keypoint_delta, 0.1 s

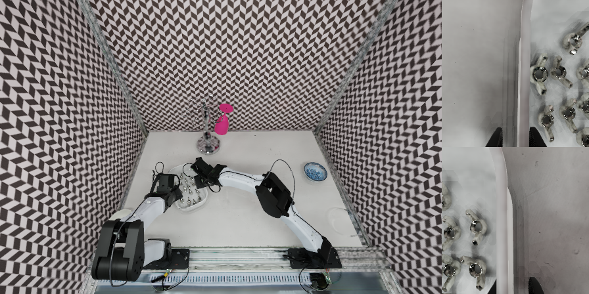R -110 855 465, -35 86 37, 89 18 42, 23. L -246 844 387, -8 86 50, 88 -18 45, 23. Camera 885, -1 78 63, 100 1 0

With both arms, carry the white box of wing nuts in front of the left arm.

R502494499496501494504502499 L502497502508498503500501500
